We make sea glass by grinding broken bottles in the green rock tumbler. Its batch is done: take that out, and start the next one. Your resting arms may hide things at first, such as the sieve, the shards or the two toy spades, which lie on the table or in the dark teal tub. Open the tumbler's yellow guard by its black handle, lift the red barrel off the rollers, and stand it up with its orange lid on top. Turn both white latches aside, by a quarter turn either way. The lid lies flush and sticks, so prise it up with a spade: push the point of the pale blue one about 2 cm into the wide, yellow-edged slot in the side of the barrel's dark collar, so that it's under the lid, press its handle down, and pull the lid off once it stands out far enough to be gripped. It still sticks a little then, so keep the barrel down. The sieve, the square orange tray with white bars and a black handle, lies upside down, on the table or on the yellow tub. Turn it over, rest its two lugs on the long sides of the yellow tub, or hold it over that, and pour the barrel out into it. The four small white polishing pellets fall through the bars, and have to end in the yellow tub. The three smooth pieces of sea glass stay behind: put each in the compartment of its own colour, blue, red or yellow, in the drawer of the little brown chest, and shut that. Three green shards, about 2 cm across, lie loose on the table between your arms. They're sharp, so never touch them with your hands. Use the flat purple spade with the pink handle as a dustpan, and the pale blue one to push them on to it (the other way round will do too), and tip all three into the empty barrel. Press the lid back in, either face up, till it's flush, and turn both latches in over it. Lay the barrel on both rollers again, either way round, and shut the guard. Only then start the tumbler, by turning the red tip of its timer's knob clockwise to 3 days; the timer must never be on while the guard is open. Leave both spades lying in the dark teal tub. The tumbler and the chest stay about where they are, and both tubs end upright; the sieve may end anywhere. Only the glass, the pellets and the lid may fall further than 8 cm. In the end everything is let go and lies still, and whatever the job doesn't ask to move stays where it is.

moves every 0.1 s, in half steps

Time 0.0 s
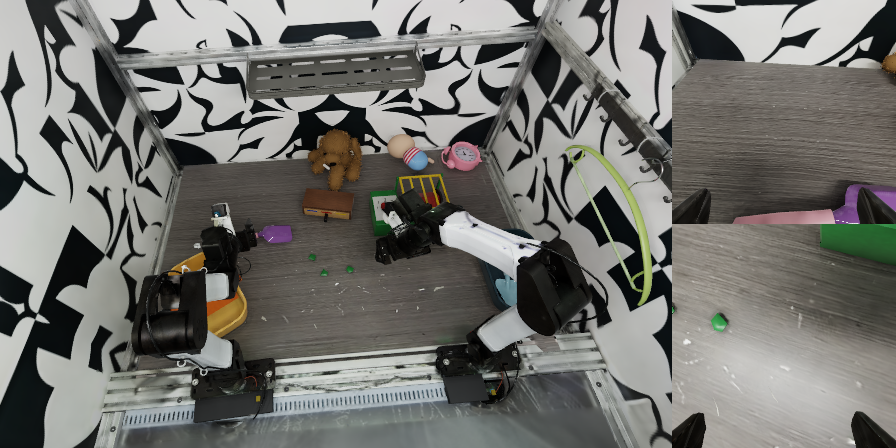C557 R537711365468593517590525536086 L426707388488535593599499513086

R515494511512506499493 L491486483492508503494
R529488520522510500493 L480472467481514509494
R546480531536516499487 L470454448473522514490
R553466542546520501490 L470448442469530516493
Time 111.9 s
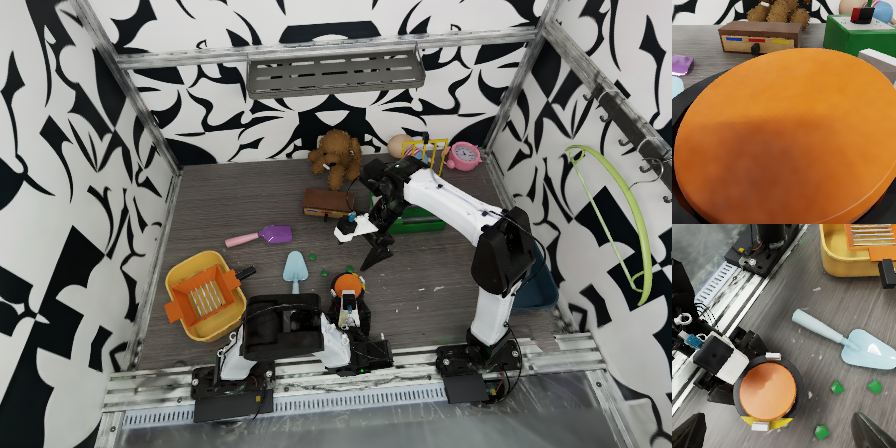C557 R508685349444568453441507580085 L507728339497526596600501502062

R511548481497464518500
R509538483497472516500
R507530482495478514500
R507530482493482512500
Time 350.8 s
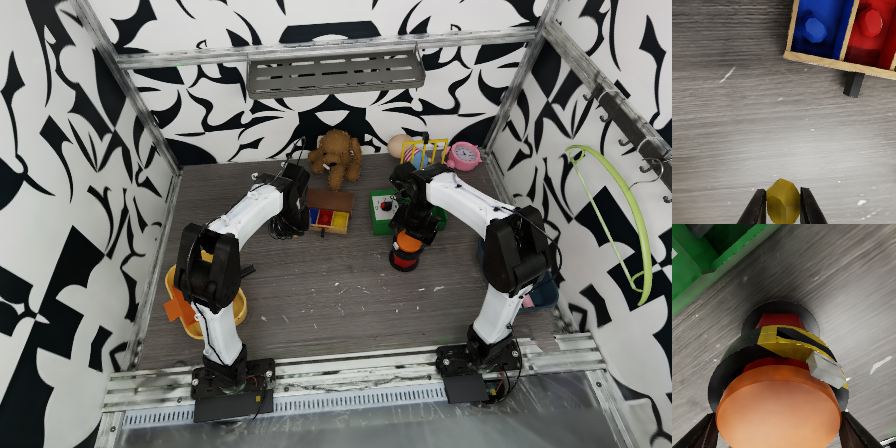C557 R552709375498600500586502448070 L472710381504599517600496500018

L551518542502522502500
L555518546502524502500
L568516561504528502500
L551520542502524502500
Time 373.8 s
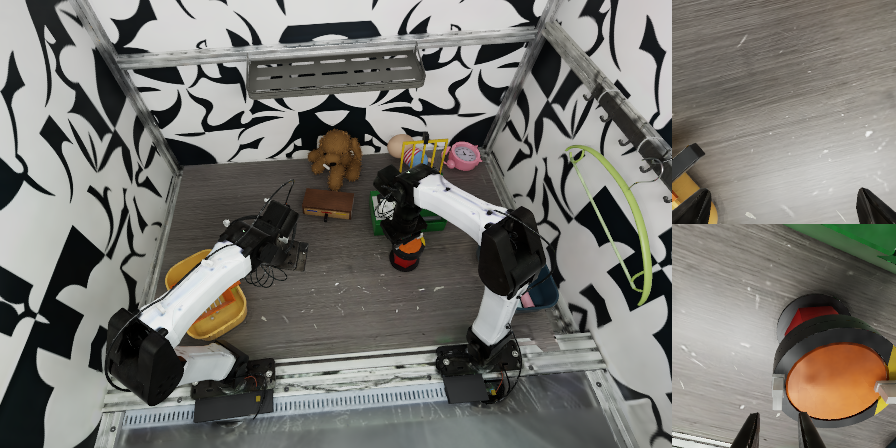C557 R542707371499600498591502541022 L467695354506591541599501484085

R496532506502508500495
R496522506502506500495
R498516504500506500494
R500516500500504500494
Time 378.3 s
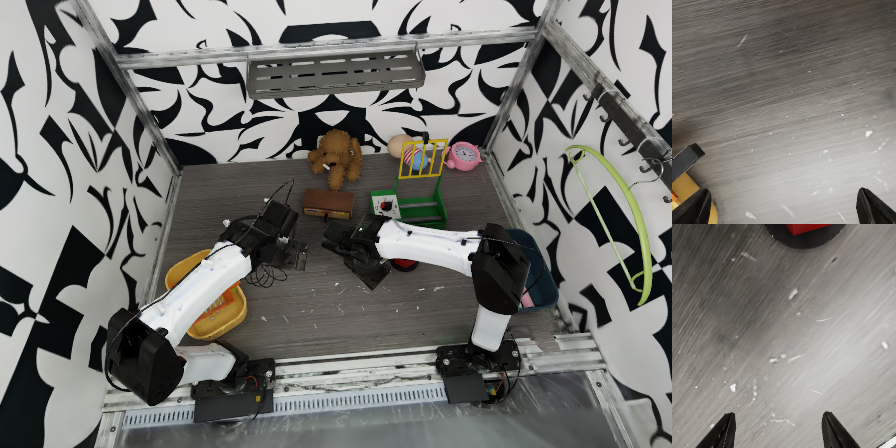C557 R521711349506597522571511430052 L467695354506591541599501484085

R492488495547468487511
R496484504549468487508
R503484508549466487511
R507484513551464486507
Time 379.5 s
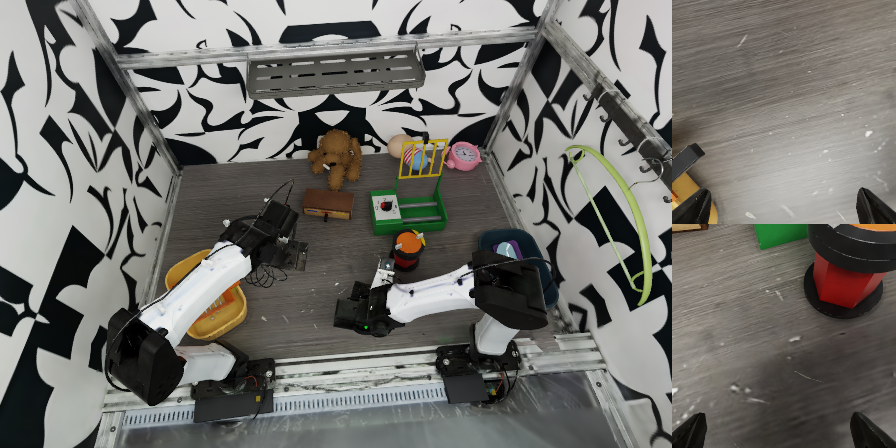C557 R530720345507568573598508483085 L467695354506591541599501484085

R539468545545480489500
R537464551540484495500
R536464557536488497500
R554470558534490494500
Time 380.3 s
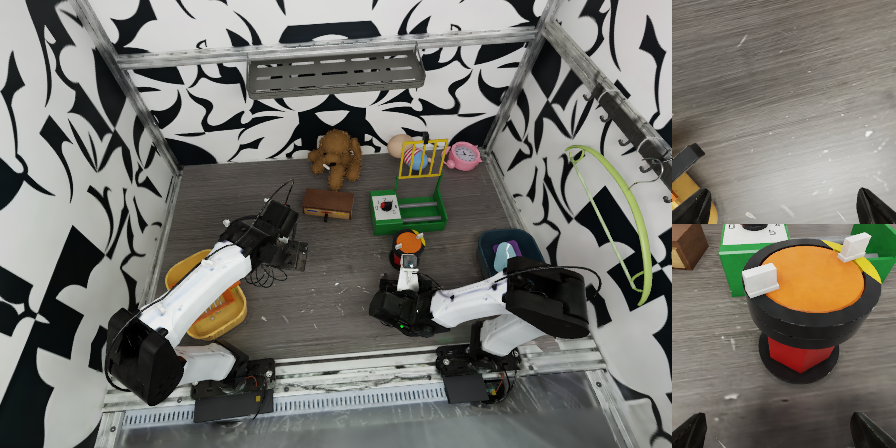C557 R546721355502551586600500497085 L467695354506591541599501484085

R516468529520498499500
R514470525518498501500
R512472523516500501500
R516472523516502501500
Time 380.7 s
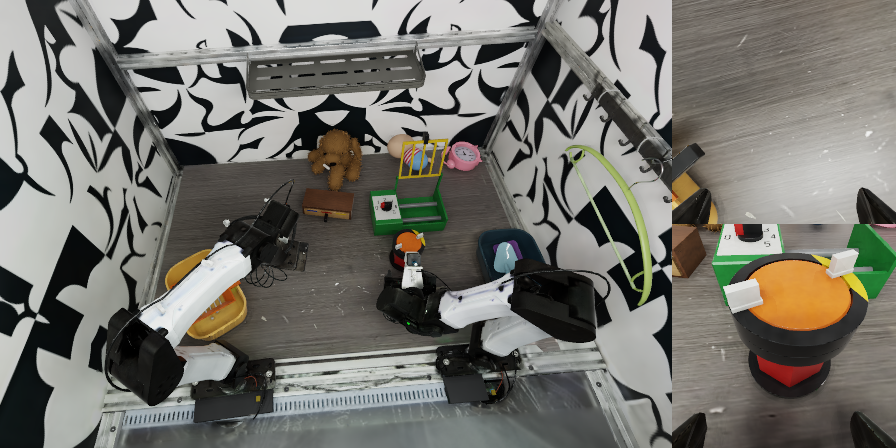C557 R548720357501547588600499499085 L467695354506591541599501484085

R515474521514502503500
R515474521514500503500
R511476517512500503500
R503476514512500505500
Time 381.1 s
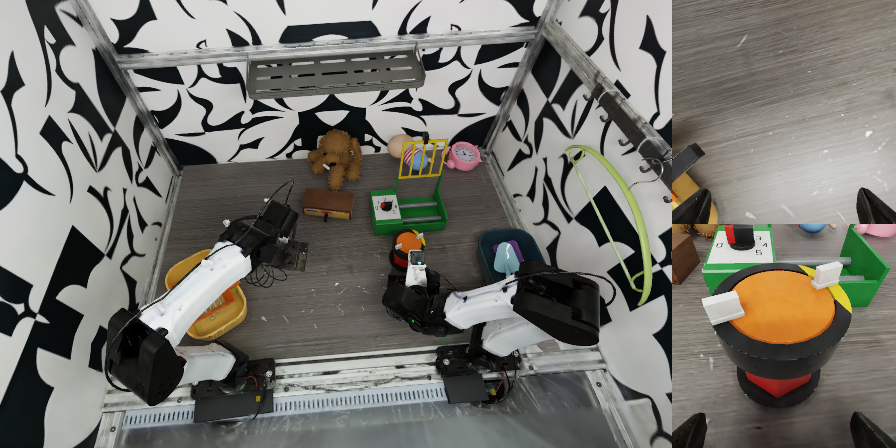C557 R551720359502545589600498499085 L467695354506591541599501484085

R497478510510500505500
R499480508508502505500
R501482508508502505500
R501482508508502505500
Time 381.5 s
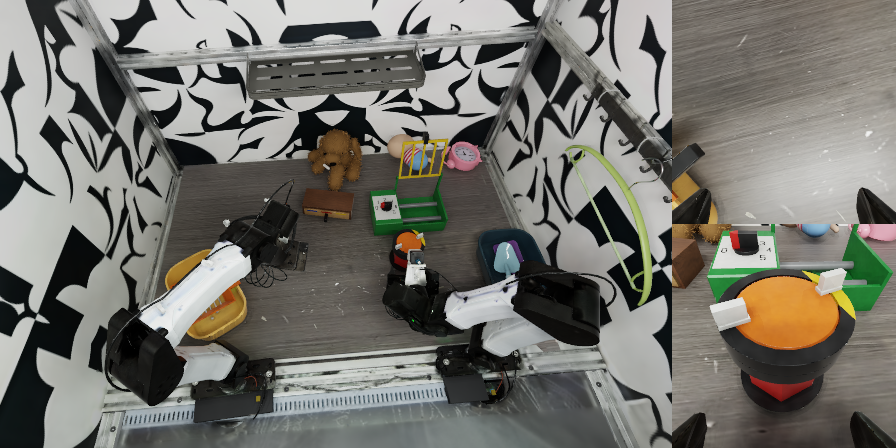C557 R550719359501544590600499500085 L467695354506591541599501484085

R504484506506502504500
R504488504
R504492502
R504498502
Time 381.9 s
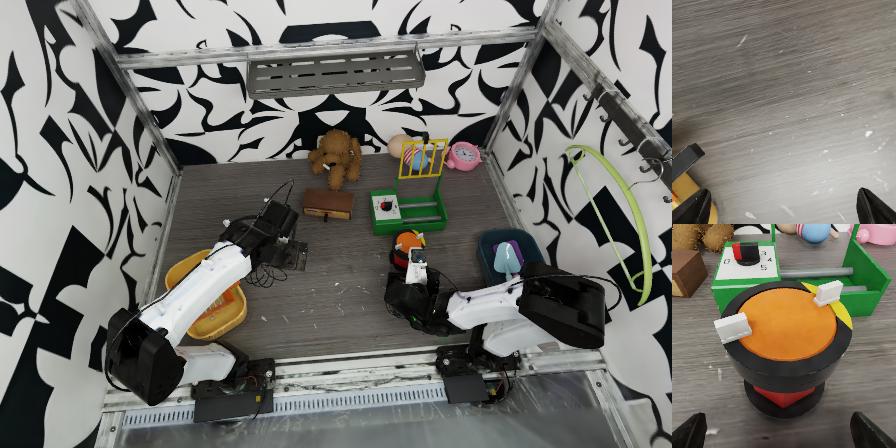C557 R550717360500542591600501500085 L467695354506591541599501484085

hold
hold
hold
hold
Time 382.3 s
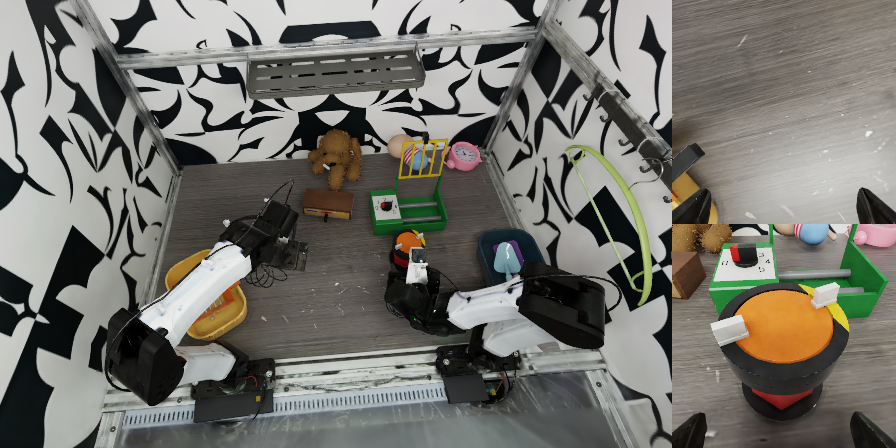C557 R551717360501542591600500499085 L467695354506591541599501484085

hold
R503514520500502498500
R503528540
R500526534
R486522533500496504500
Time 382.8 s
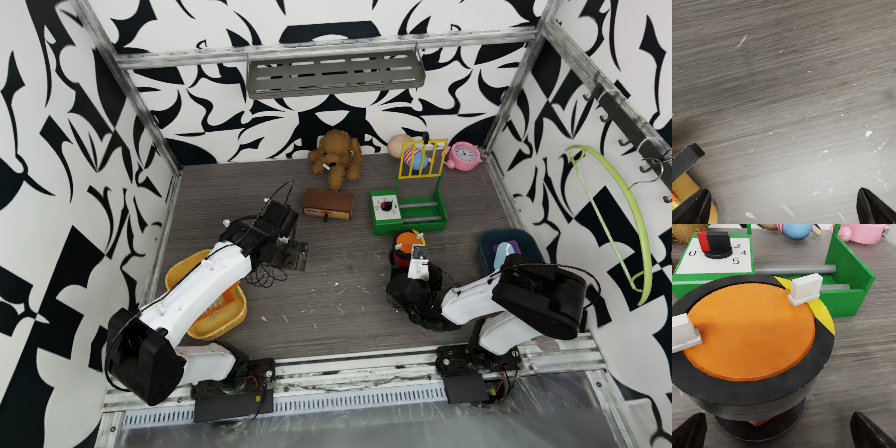C557 R554721364508542591600496494085 L467695354506591541599501484085

R475512536503494510500
R476512528501494508500
R478512529501492508500
R474506528501490510500
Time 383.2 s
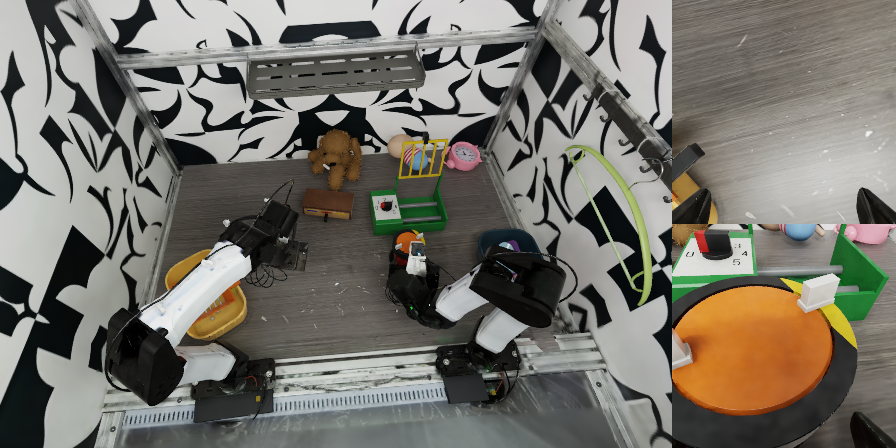C557 R554724369507541591600497493085 L467695354506591541599501484085

R478512529499492508500
R478508521500492506500
R477506516500492506500
R477506518500492506500
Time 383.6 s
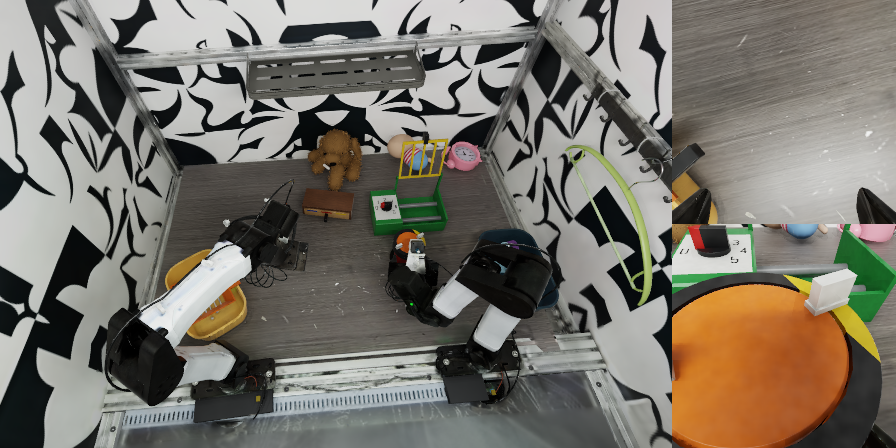C557 R554726371507541591600497494085 L467695354506591541599501484085

R478508521500494506500
R478508523500494506500
R478506523502494506500
R477504518501492508500
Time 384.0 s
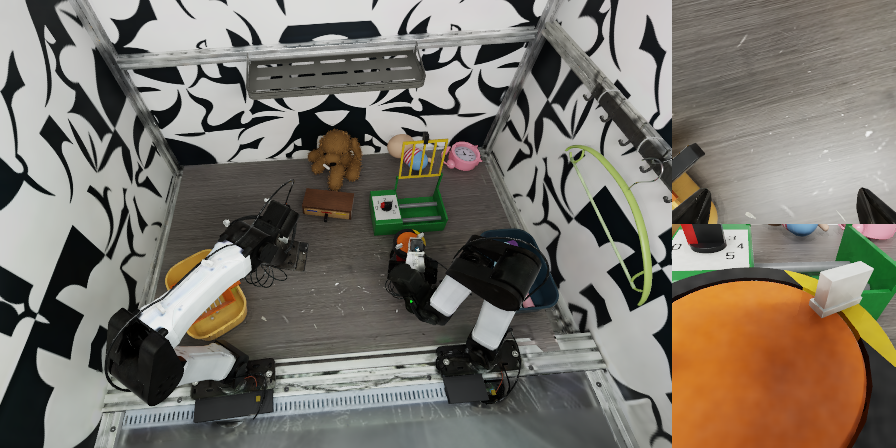C557 R554728373507542591600497494085 L467695354506591541599501484085

R477500514501492508500
R477498510499494508500
R477498508500494506500
R477500506500494506500
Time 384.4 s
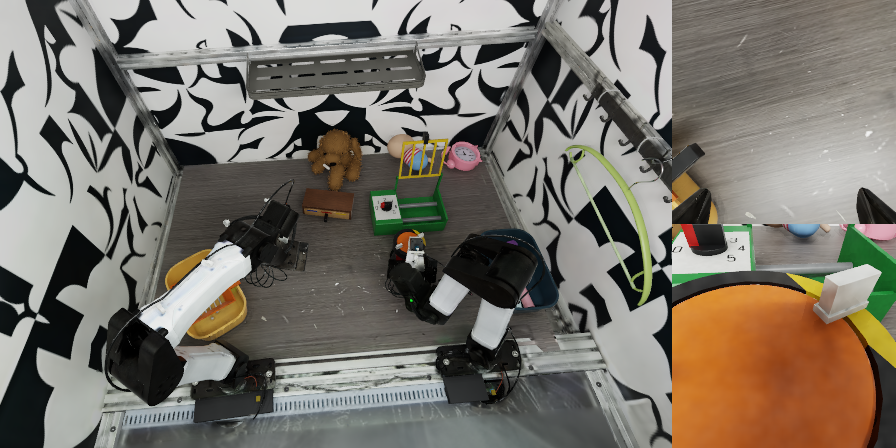C557 R554727374506541591600498494085 L467695354506591541599501484085

R479500507500494506500
R482502505500494504500
R488502503
R492500501
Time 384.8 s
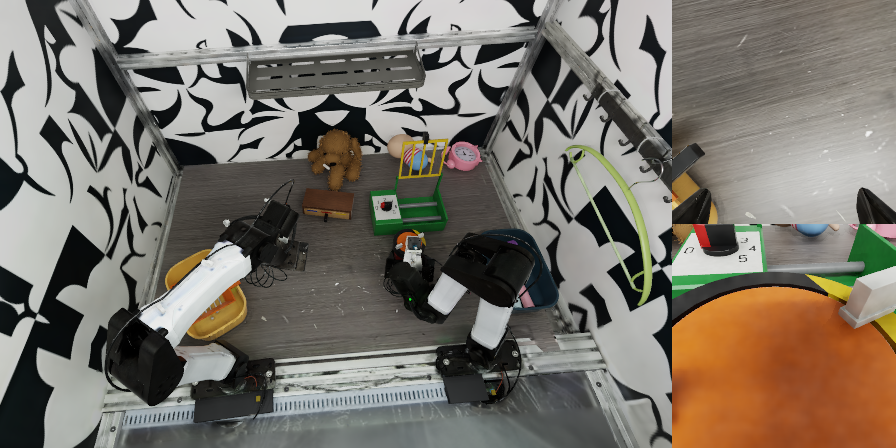C557 R552728375503542591600500496085 L467695354506591541599501484085

R496498500
hold
hold
hold
R502498500500500500460
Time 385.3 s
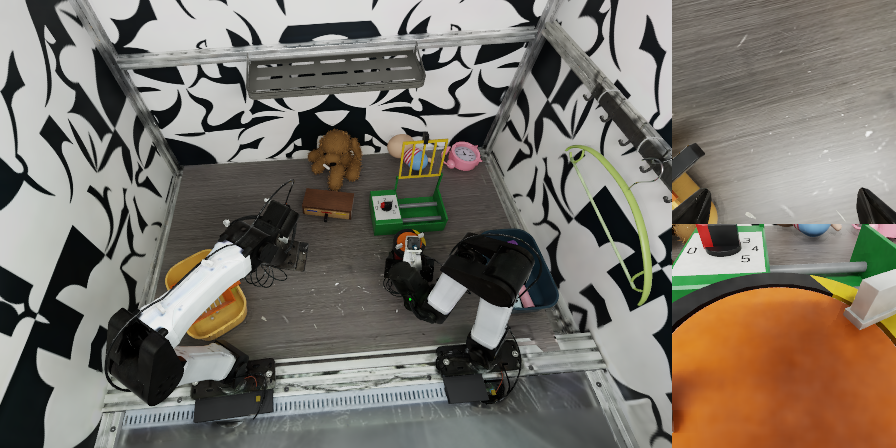C557 R552728375503542591600500497076 L467695354506591541599501484085

R502498500500502500460
R500500500500500500460
R500500500500500500460
R502498500500502500460
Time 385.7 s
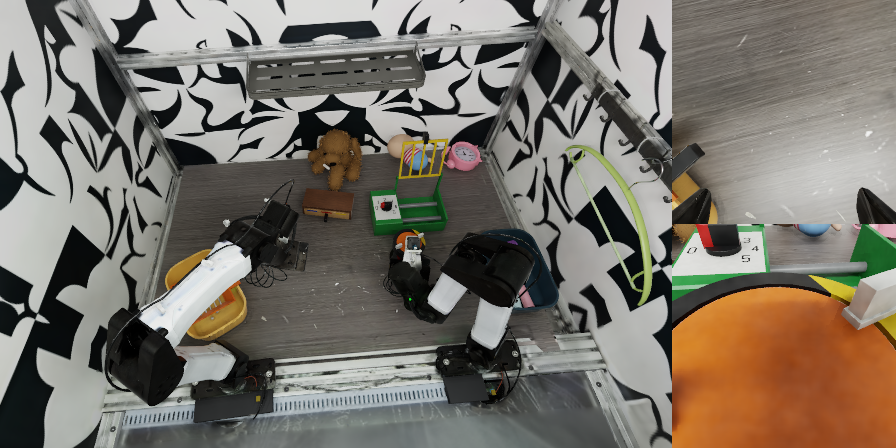C557 R552728375503542591600500497062 L467695354506591541599501484085

R500500500500500500460
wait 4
R502472500
R502444500498502502490
R504430504496506506490
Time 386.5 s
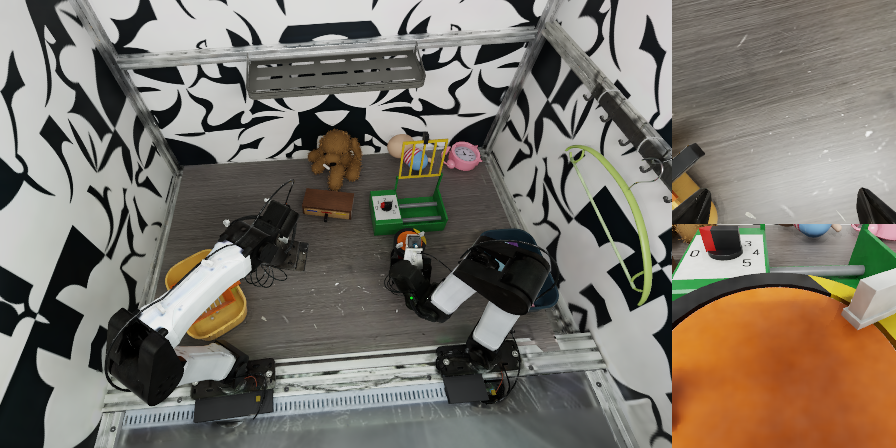C557 R552724374502543590600499498062 L467695354506591541599501484085

R501426512495510512490
R507444513489512513490
R513456509485512511490
R515446511479518519490
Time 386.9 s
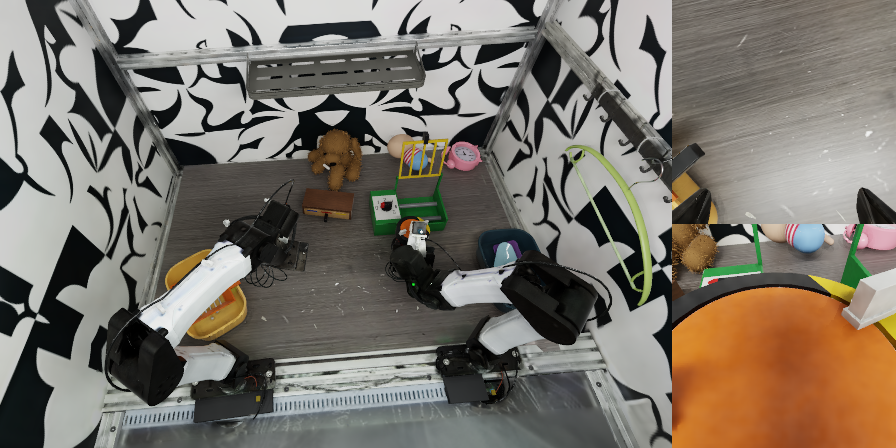C557 R552714376504547588600505493062 L467695354506591541599501484085

R513428519476522528490
R512428525473526536490
R515444521471528538490
R517470515467526538490
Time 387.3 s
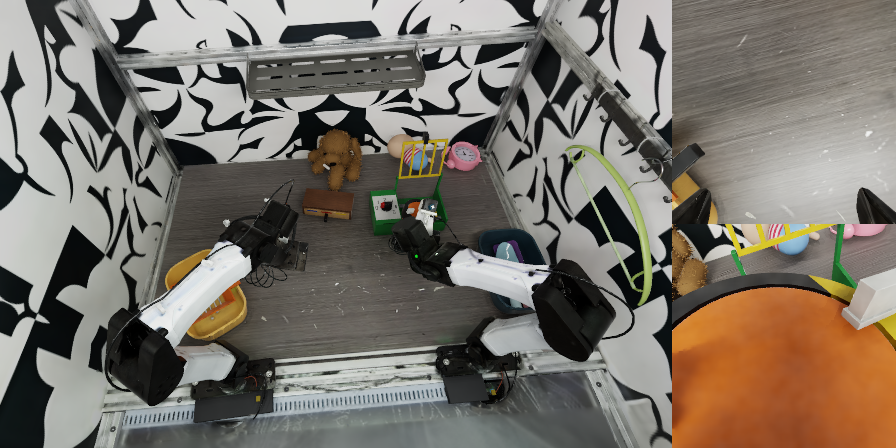C557 R554702382506558581596520479062 L467695354506591541599501484085

R515482513465526538490
R511486517467526540490
R505488520469526540490
R503494520469526540490
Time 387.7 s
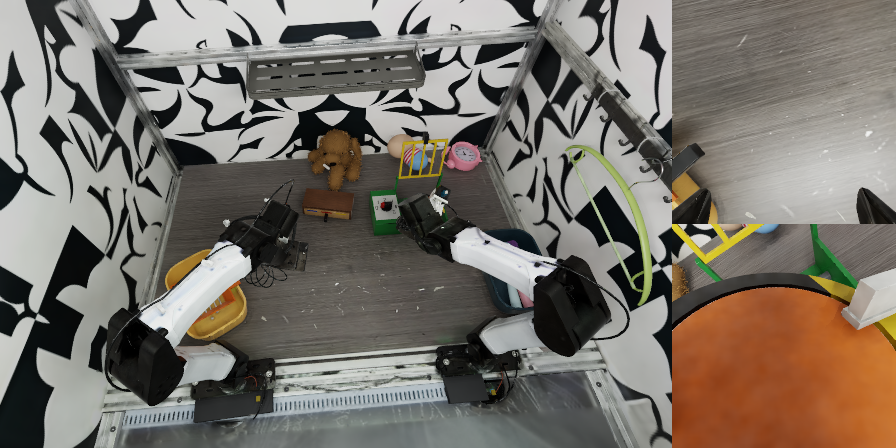C557 R557700385505572569587531462062 L467695354506591541599501484085

R500494522471526542490
R500494524471526542490
R498494524473526542490
R496492526473526542490
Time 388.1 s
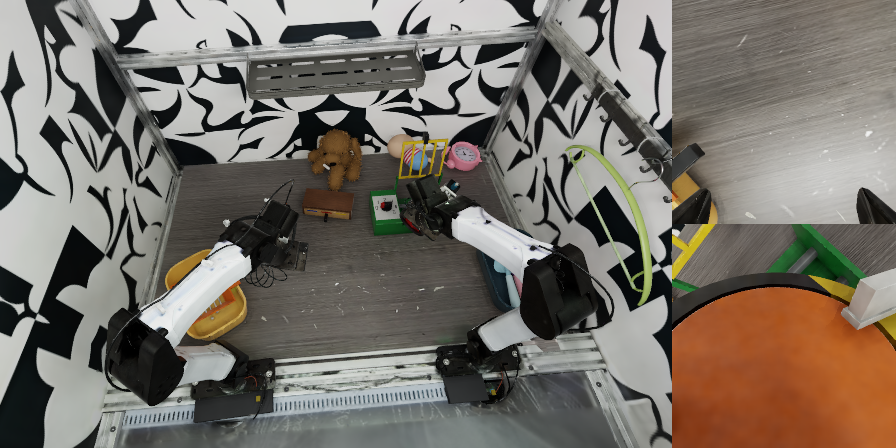C557 R559701389500582557574538445062 L467695354506591541599501484085

R496494526473526542490
R496492528473526542490
R496494528473526542490
R496494526473526542490
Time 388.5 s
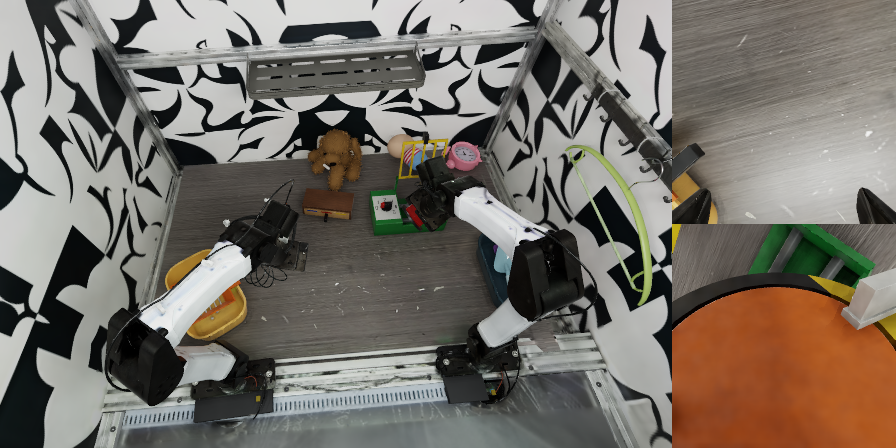C557 R560701393491589545557541429062 L467695354506591541599501484085

R494494524473526542490
R494494524473524542490
R494494526471524542490
R494494526471524542490
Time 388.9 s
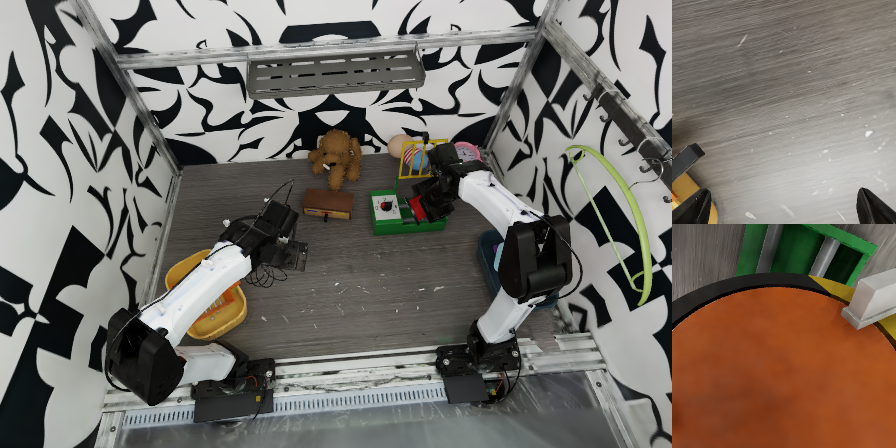C557 R562702398479592534539540417062 L467695354506591541599501484085

R494494524471524540490
R491494511480518531490
R489492507480516529490
R489490507482514529490
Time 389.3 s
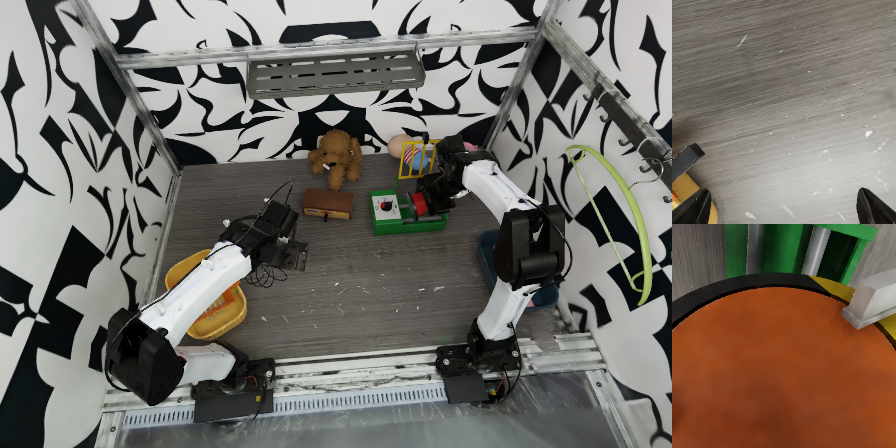C557 R562702400470592527525534409062 L467695354506591541599501484085

R493488516482514529490
R495490512486512523490
R493490510484512523490
R491488507482512525490
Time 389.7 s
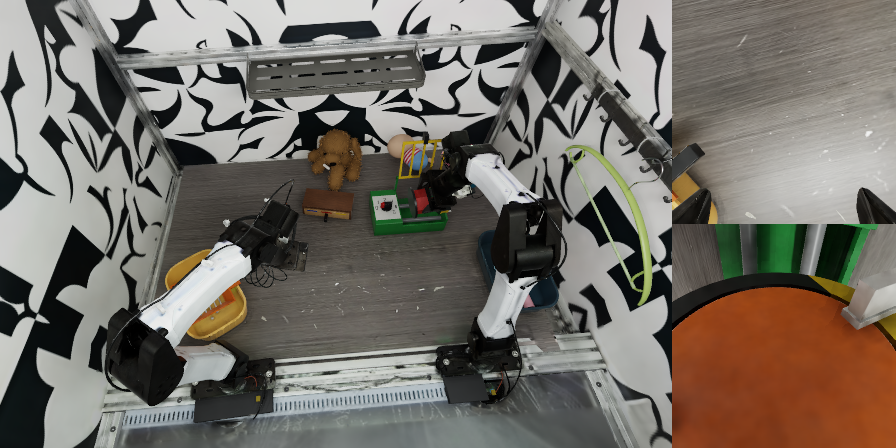C557 R562702402463590523515530406062 L467695354506591541599501484085

R493488512484512525490
R494490506489508519490
R492492499491504513490
R488492497493502510490
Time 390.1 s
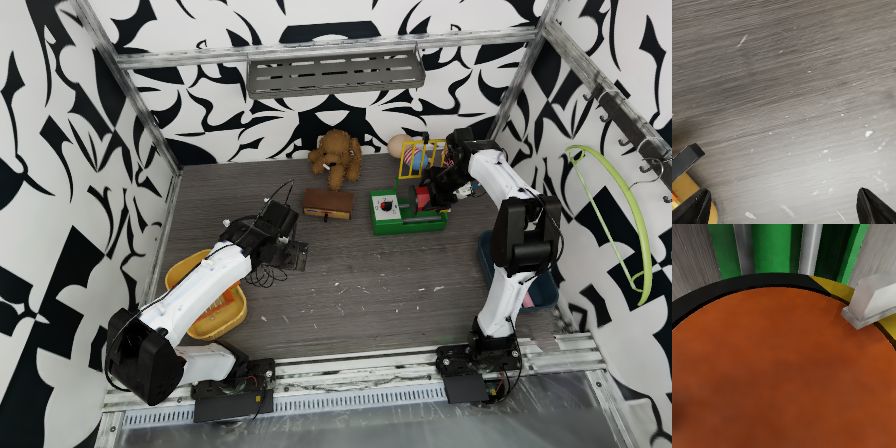C557 R563702404459589520510526404062 L467695354506591541599501484085

R488492499495502510490
R490494499497502508490
R490494499497500508490
R492494499498500506490
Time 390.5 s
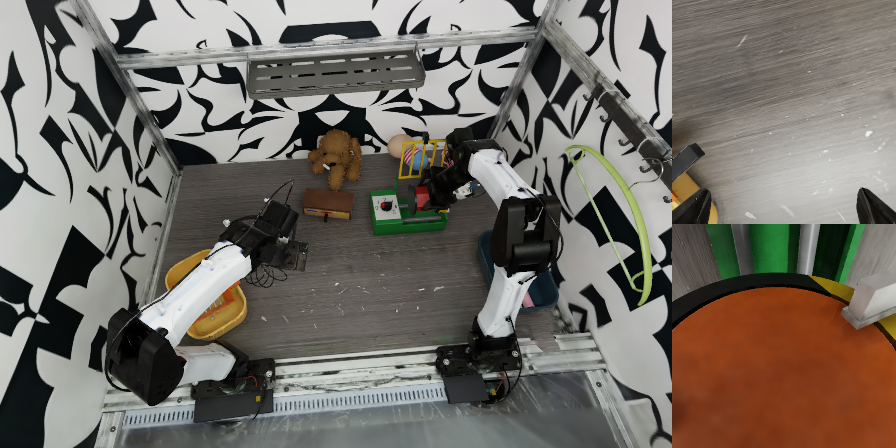C557 R562701403457588520508525404062 L467695354506591541599501484085

R494496502
hold
hold
hold
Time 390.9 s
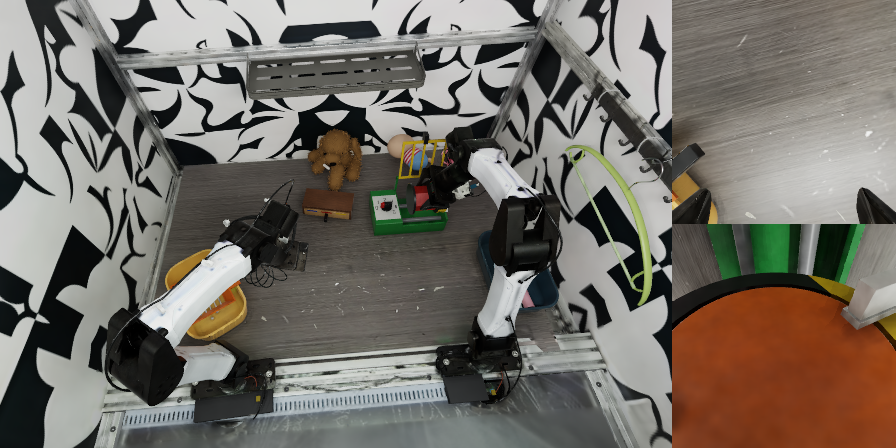C557 R561701404456588519508525403062 L467695354506591541599501484085

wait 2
R499518512
R496536526
R495552538
R493558546
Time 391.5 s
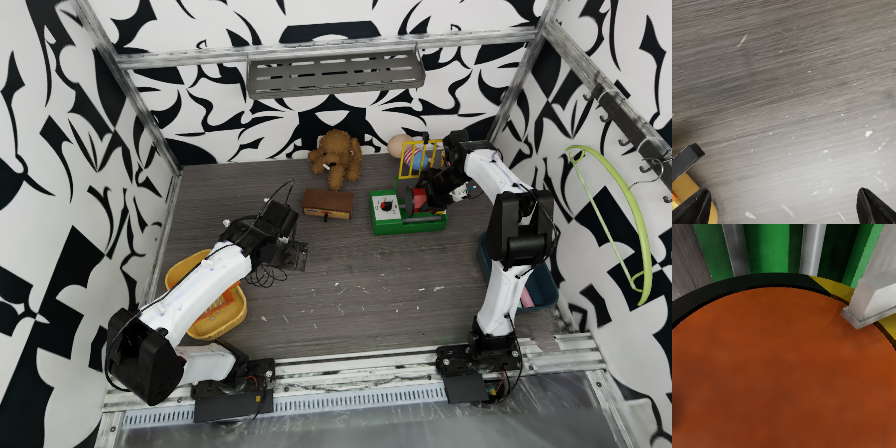C557 R561707406456588516508522403062 L467695354506591541599501484085

R493548544
R493540540508500501490
R496530530508500501490
R496528524508500501490
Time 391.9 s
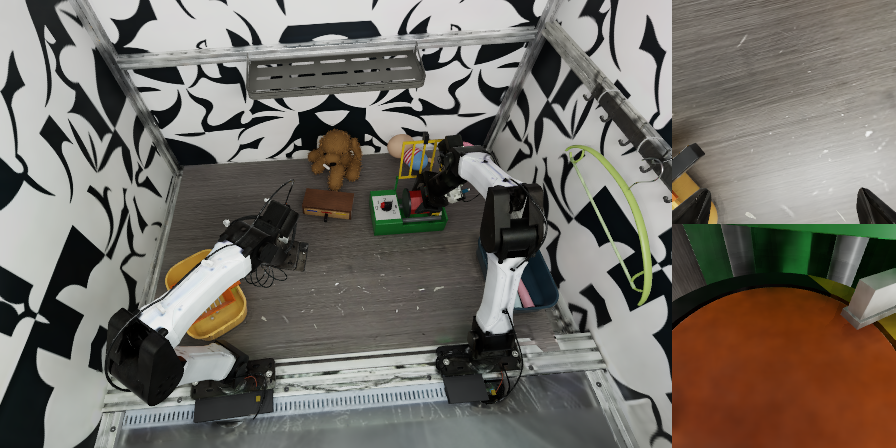C557 R561715411456588517508523403062 L467695354506591541599501484085

R495530516506500500490
R495536510
R498534502
R498528496
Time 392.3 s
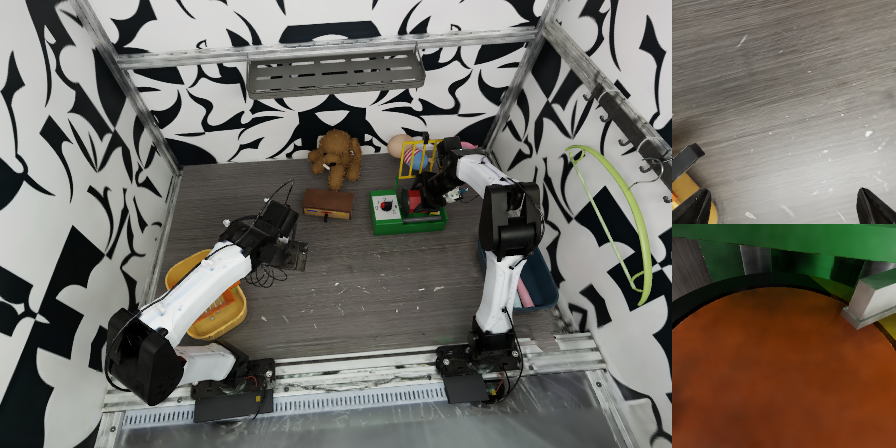C557 R561717413456588520507525404062 L467695354506591541599501484085

R498518496
R498514494
R498514494
R498514494
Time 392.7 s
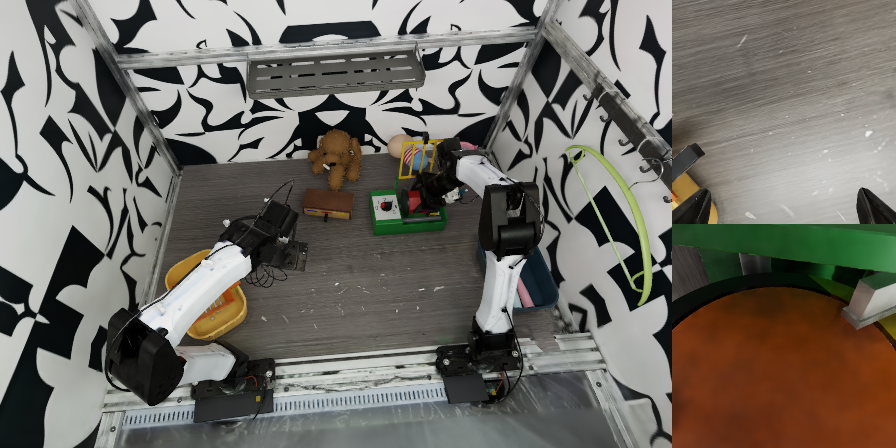C557 R561718413456587520507525404062 L467695354506591541599501484085

R498512494498500500514
R500508496498500500514
R500504498500500500513
R502506494
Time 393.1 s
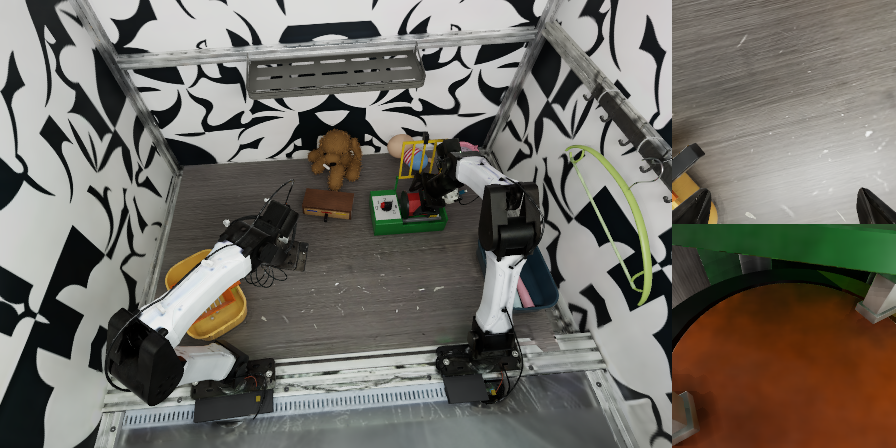C557 R560719414455587521507526404075 L467695354506591541599501484085

R503506492
R503504492
R503480488
R503458482
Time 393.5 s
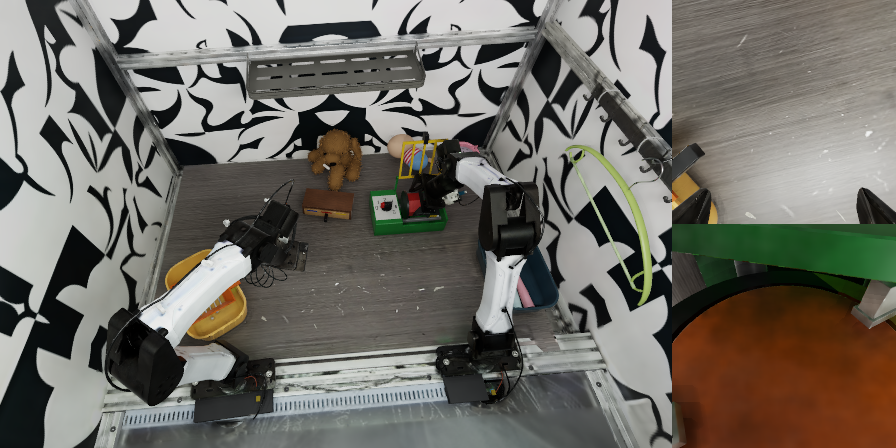C557 R560719413455587520507525404075 L467695354506591541599501484085

R504428468
R505400458
R507384464511492491500
R508386470515484485500
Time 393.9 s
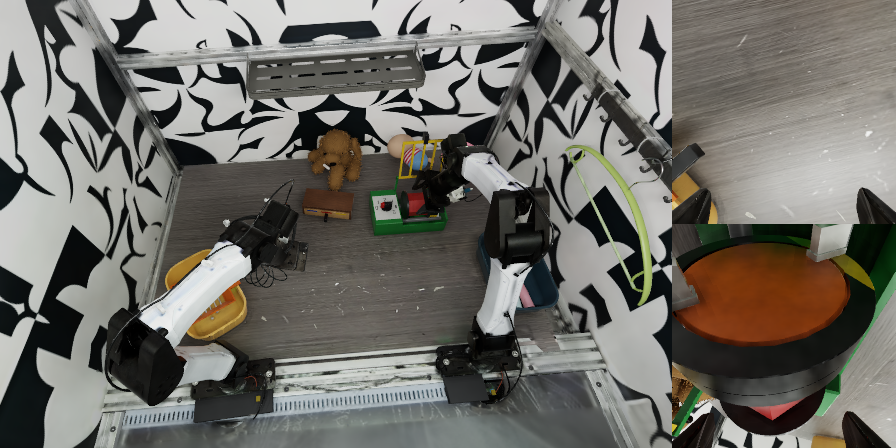C557 R561708408456587520508526404075 L467695354506591541599501484085

R509412491520474475494
R508432503522466469494
R507444509527462464492
R509446515529460462495
